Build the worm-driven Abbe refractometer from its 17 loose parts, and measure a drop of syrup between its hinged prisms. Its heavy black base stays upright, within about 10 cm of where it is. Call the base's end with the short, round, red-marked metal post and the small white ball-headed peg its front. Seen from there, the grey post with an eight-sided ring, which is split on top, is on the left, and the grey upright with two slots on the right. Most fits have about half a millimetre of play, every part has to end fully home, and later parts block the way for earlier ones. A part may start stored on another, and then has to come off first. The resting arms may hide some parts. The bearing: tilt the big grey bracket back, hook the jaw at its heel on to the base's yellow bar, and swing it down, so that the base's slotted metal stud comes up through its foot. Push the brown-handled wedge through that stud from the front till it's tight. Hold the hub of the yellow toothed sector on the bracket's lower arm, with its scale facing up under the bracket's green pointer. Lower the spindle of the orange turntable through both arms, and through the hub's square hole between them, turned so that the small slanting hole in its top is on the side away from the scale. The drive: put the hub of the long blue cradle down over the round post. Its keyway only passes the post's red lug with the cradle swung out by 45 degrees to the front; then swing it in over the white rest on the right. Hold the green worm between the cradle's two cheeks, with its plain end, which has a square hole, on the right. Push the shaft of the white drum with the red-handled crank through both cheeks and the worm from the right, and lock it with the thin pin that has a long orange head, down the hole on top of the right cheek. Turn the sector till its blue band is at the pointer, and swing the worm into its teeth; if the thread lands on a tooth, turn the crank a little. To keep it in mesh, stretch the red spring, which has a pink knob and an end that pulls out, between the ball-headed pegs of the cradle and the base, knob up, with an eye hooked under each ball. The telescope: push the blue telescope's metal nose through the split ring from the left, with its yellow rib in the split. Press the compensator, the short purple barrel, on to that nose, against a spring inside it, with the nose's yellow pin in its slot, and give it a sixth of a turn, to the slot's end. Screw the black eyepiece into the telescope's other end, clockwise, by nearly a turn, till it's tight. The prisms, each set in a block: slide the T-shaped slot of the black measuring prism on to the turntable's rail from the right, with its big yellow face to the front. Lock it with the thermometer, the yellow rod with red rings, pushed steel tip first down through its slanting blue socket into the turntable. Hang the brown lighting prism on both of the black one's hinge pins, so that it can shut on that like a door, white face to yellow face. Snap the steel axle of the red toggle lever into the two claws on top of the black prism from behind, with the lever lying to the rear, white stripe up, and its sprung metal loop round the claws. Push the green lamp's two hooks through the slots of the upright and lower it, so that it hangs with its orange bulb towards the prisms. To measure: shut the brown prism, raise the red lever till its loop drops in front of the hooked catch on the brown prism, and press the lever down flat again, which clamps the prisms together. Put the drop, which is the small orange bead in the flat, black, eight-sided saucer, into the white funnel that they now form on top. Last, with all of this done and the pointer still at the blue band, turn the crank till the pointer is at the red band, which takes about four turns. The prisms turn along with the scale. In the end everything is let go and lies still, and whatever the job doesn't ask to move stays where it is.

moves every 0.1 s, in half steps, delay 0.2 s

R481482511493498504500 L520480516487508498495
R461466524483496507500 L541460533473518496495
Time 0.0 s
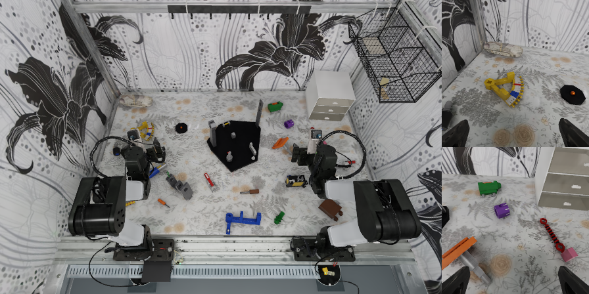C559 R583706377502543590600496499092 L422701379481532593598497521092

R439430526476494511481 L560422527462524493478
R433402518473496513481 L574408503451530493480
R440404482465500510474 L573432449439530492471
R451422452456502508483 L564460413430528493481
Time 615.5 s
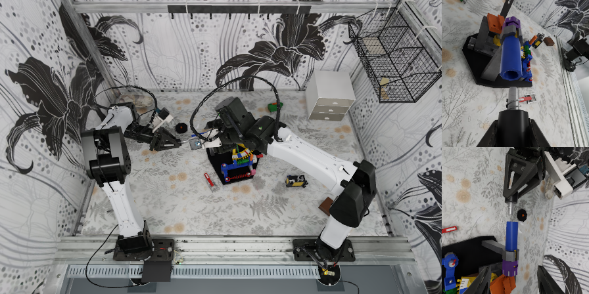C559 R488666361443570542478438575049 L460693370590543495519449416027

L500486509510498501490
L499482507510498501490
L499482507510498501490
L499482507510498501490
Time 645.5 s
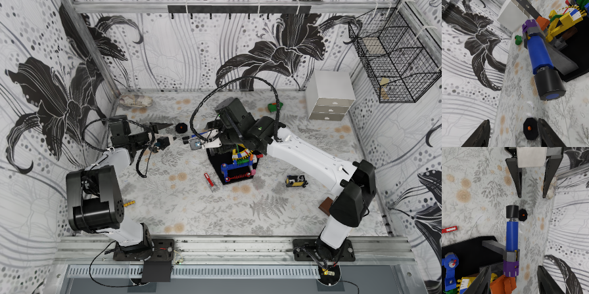C559 R488667361443571542478438575050 L455685380580534549514569429049

L509518459398500471500
L512510455398500471500
L512504455399500473500
L514502454403498473500
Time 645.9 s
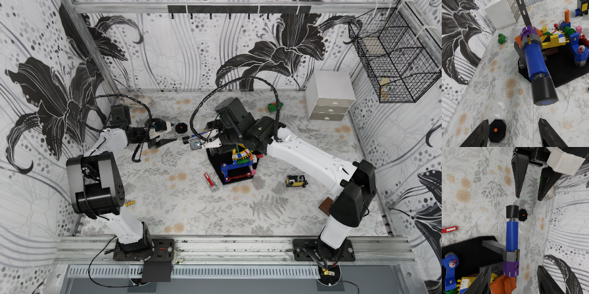C559 R488667361443571542478438575050 L456687379584543532519532407050

L517500452409498475500
L519506455427498478500
L520508466442498481500
L518506474461498487500
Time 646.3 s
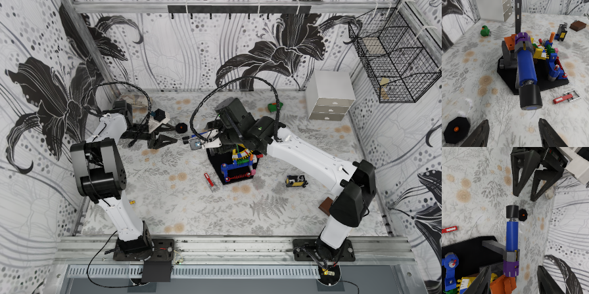C559 R488667361443571542478438575050 L457688376588545516521492403050

L512500484475498491500
L507496492485498492500
L503496494487498493500
L504496495487498493500
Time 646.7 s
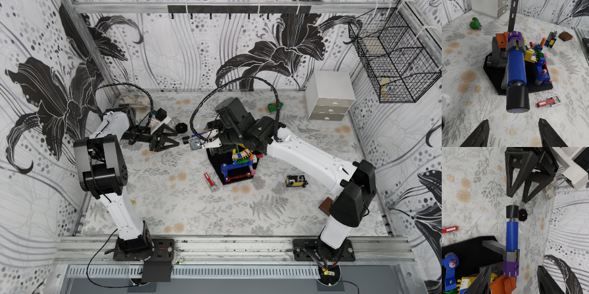C559 R488667361443571542478438575050 L459689373589544511521480404050

L504496495489498492500
L503496496489498492500
L503496496490498494500
L503496496490498494500
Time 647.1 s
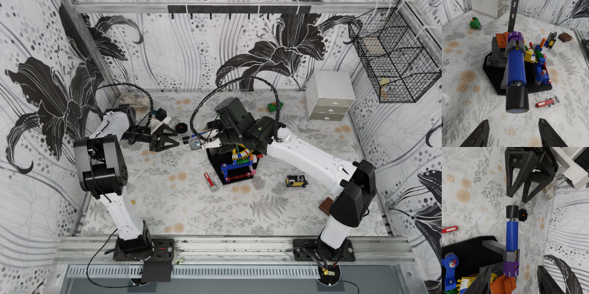C559 R488667361443571542478438575050 L459689373590543511521480404050

L503496496490498494500
L503498496490498494500
L503498496490498494500
L503498496490500494500
